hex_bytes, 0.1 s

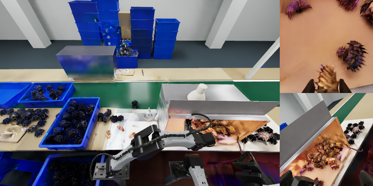R 411 436 82, 67 17 72, 60 45 -66, 93. L 303 712 309, 12 79 60, 99 -3 -15, 36. Camera 805, 1 71 71, 100 -1 0

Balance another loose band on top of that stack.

8008008008008008000008638728187C981D84AE2F
